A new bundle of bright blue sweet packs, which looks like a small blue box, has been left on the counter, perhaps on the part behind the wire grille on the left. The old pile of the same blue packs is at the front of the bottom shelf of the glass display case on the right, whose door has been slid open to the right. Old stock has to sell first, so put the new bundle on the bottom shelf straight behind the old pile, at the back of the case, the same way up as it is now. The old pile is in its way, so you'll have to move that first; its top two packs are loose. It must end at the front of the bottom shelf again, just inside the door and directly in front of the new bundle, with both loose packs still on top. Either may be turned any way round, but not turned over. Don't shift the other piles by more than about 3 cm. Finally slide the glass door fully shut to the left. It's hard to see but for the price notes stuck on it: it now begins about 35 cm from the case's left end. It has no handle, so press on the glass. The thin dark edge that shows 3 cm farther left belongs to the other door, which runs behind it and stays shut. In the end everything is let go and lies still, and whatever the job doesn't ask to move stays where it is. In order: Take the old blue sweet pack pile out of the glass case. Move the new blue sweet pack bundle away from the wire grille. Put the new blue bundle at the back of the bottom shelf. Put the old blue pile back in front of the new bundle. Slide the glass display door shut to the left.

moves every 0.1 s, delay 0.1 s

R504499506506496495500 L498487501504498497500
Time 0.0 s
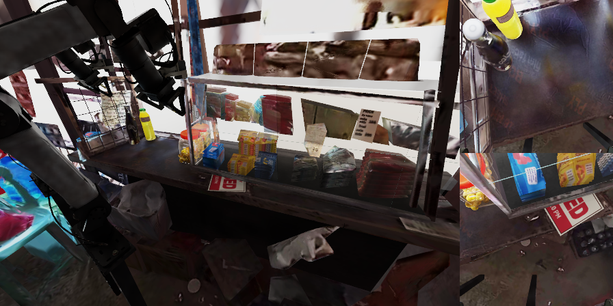C530 R456538387527587541582501443092 L366540454526587541583501444092

R509497513511492490500 L495475502509496494500
R509507513515489488500 L492461503514495491500
R506516509516487488500 L489447504518493488500
R502526506515485490500 L487441504520493486500
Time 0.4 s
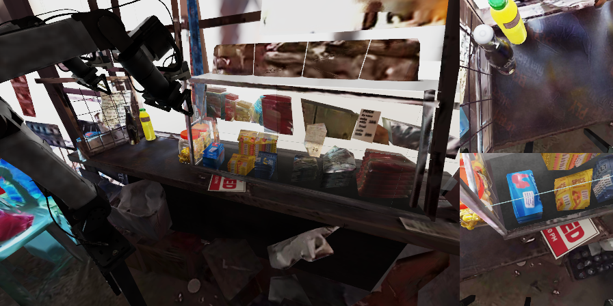C530 R462542391535577553585498447092 L365533454529583548585501447092

R501530507514484491500 L486442504520493487500
R499527507513485493500 L486449504517494489500
R499528507513485494500 L482455505516495491500
R500528508514485494500 L478460505515495492500
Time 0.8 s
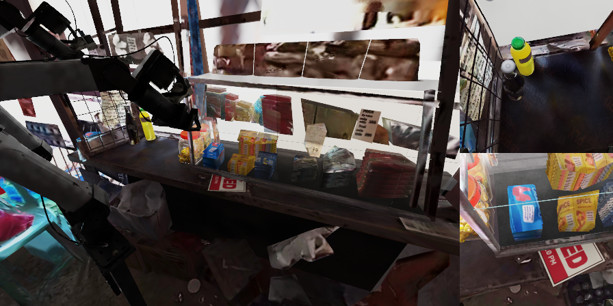C530 R466555392536566566589496456092 L362519455535569563587499452092

R501531509514485494500 L474461504514496493500
R500532509515484495500 L469468506512496495500
R500533508515484495500 L468477507510497497500
R500535508514485497500 L470485505507499498500
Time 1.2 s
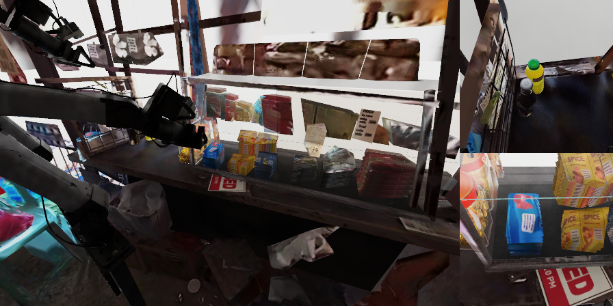C530 R470567394534552579593494464092 L352510458534559573591499458092

R499536507515484497500 L470490505506500499500
R499534507516484496500 L469494506505500500500
R498535508515486498500 L469496505504501501500
R496537510514487501500 L470497502503502501500
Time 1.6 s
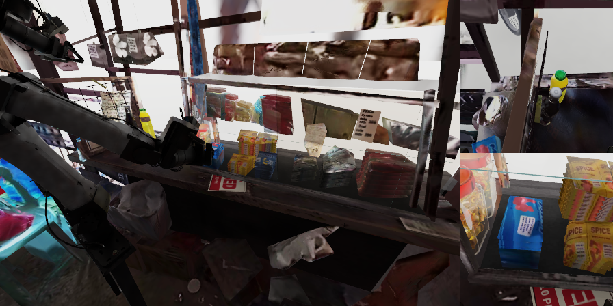C530 R474580396528536589596490474092 L339508462528555579594499467092

R496538511513488504500 L472497501503504501500
R499537515509492507500 L474499503502505501500
R503535519506496509500 L476501505500506501500
R507531523504498508500 L477503506499507501500
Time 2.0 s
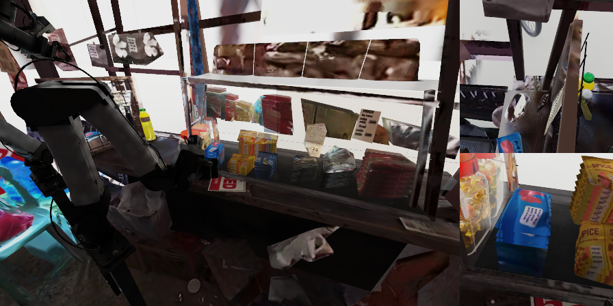C530 R476592400523526594597491479092 L324508464522555581597500474092

R502528525502498508494 L475500504501507500500
R501523525500498506494 L473497504503506501500
R502516525500498504500 L472493500505506501500
R504508518 L474497500505506502500
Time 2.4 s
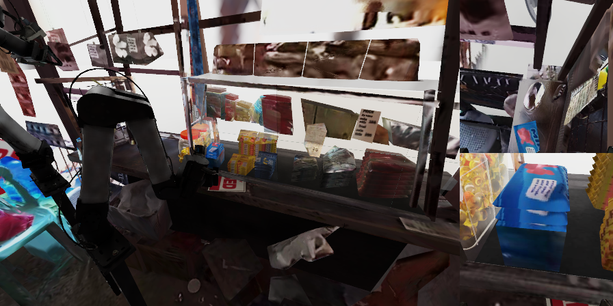C530 R474604407517528594598500482087 L311512466518560578598497479092

R505500512 L475503502505505503500
R506494508 L476510503503505503500
R506493507 L480515499503504505500
R505493507502499498500 L483516496504503507500
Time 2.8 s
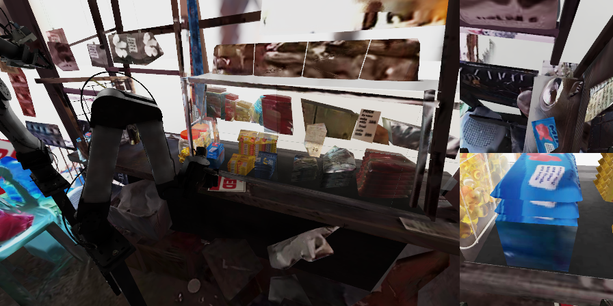C530 R474605408517529594598502482087 L300516466516560578598498481092

R505493507502499498500 L490523496502504507500
R504495505 L497529497500505507500
R501498503 L499535500497505506500
L499539501496505504500
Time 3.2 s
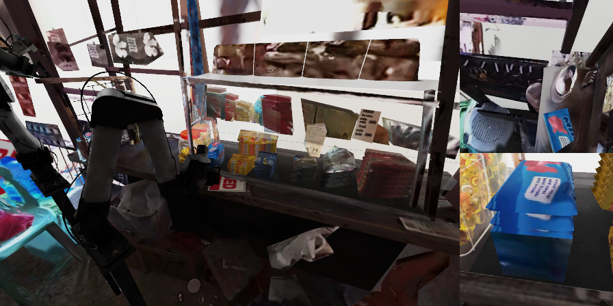C530 R475604409517528595598501482087 L296527466514562577598503480092

L499541501495504504500
L501541500496505504500
L503540500496505505500
L503540500496505505500
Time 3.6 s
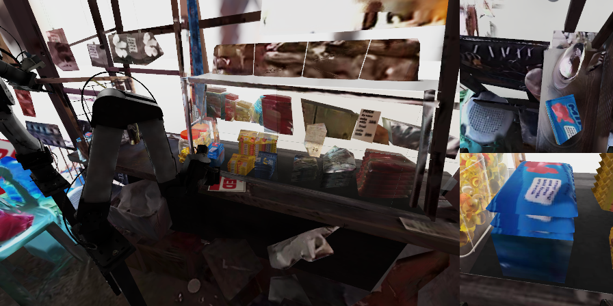C530 R475604410516527595598501483087 L295542466515568572597503477092

L503540501496505504500
L504541501496504504500
L505541501496504503500
L506541500496504503500
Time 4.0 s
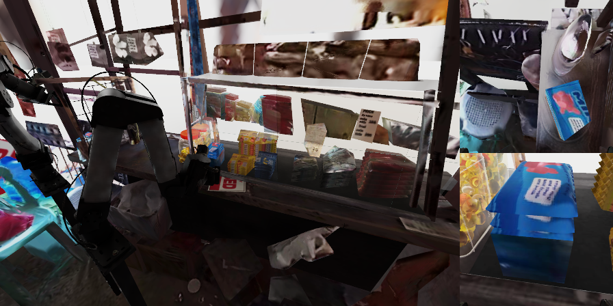C530 R475604410516527595598501483087 L296557467516572568596504474092

L506541501496503502500
L507541501495503502500
L507539501495502501500
L505526500497501501500
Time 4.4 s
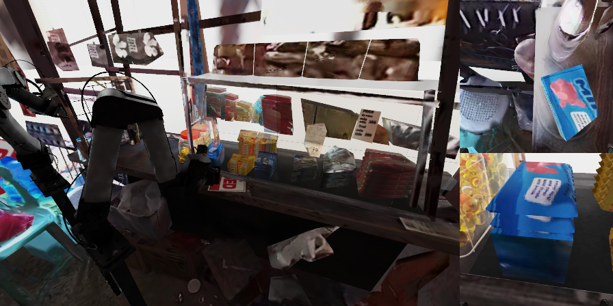C530 R475604410516527595598501483087 L297571468516576563595504470092

L505523499497501500500
L505522500497502499500
L507523500497502499500
L506521500497502499500
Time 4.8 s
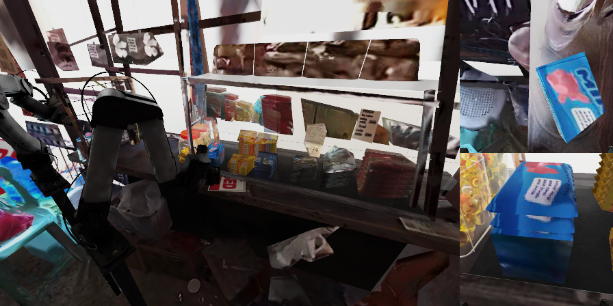C530 R475604410516527595598501483087 L298579467517578560595503469092

L506517500498502499500
L505514500
L505512500498501499500
L504510500
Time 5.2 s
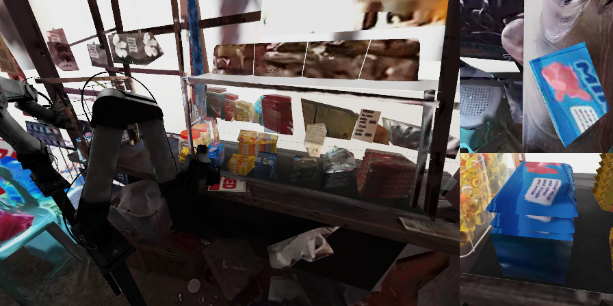C530 R475604410516527595598501483087 L299584467518579558595502468092

L505509500
L506509499499502499500
L506508498
L504505499
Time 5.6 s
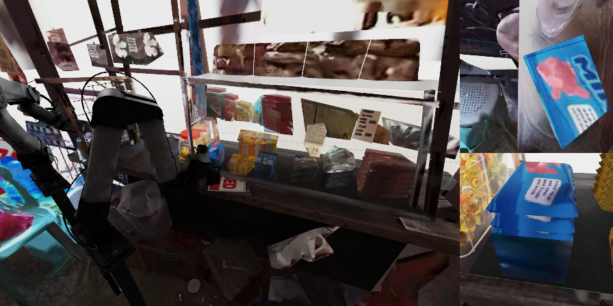C530 R475604410516527595598501483087 L300587467519580557595501468092

L504503500
L503501501
L503501501
L503501501
L503501501
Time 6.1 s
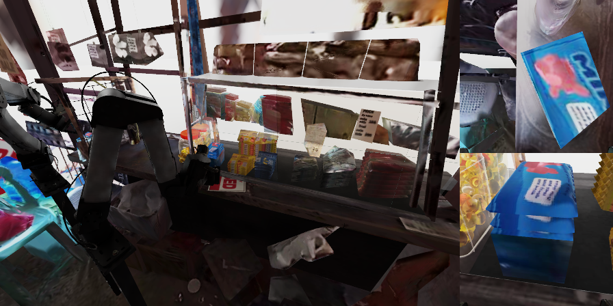C530 R475604410516527595598501483087 L300587466519580557595501468092

L503500501
L502500501
hold
hold
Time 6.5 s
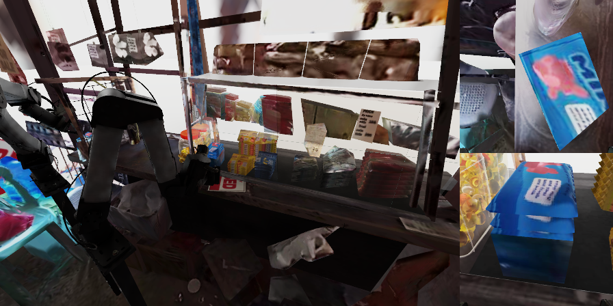C530 R475604410516527595598501483087 L301588467519580557594501467092

hold
R502500505 L503499511503499499500
R504501511500502500500 L505498522506498499500
R505501516 L510501525505498497500
R506502516499503501500 L512506523502498495500
R507503515499504501500 L513510518500497495500
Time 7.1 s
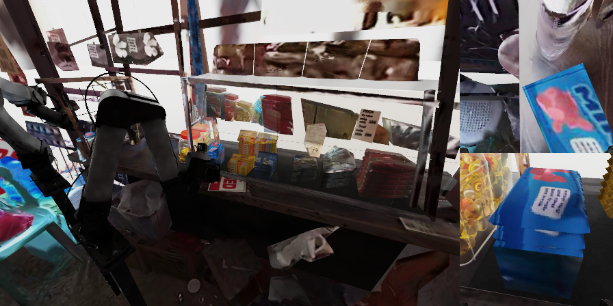C530 R475603415515526595599500485087 L304587476521575563593504465092

R508503515499504501500 L513512515500495496500
R507505515498504502500 L513513509499494497500
R508505515498504502500 L512515504498494498500
R508505514498504502500 L508518501497494499500
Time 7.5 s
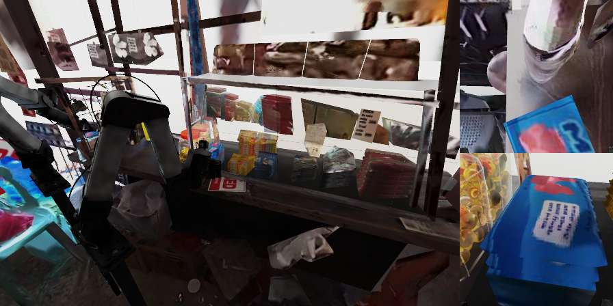C530 R476603421515526595599499485087 L310590480523572565593502465092

R507506514498504503500 L505519499497495500500
R507505514499504502500 L500520498497495500500
R507503515499504502500 L498520498497495501500
R507504509499504502500 L496514498497495501500
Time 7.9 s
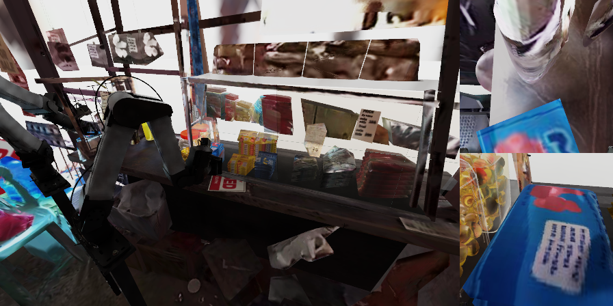C530 R477604426514526595599500485087 L312596480523572565594501466092

R507502505499504501500 L496512499498496501500
R506503502499504501500 L495511500499496501500
R505503502499503501500 L496513499498496501500
R504503501499503501500 L496510498498497501500
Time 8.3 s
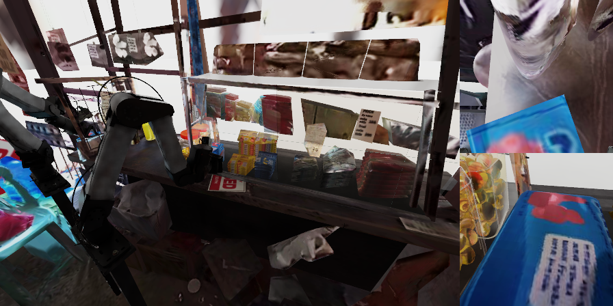C530 R477604428515526595599499485087 L313600480522573565595500468092

R504502500499503501500 L496508498497497501500
R504502500499503501500 L497507498497497501500
R504502499499503501500 L497509497497497501500
R504502499 L497509496497497501500
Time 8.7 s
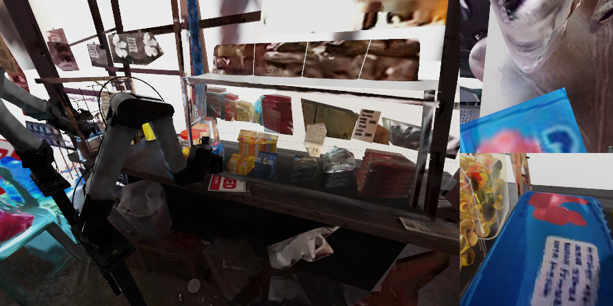C530 R477604428515526595599500484087 L313602479522574563595500468092

R504502499 L496507498498497501500
R503502499 L496504499499498501500
R501502500 L496502500
L496501500
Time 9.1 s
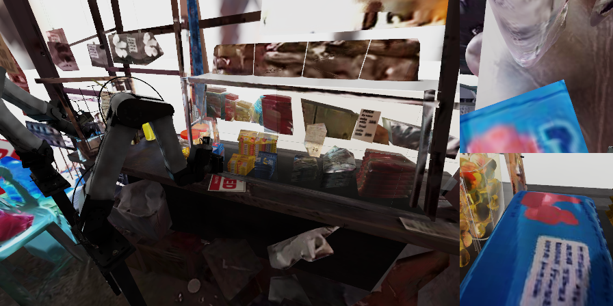C530 R478604428517526595598500482087 L313603478522575563595499468092

L496501500
L496501500
L496501500
L497501500
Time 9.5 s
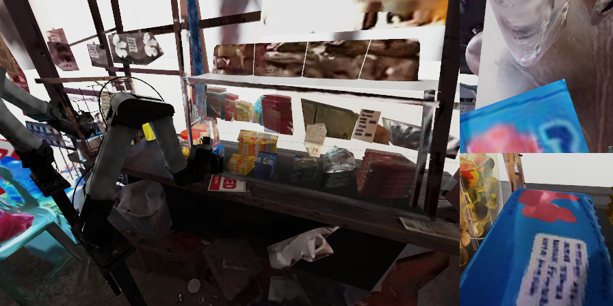C530 R478604428518527595598500482087 L313603478521575562595499469092

L498501500
L498500500
hold
hold
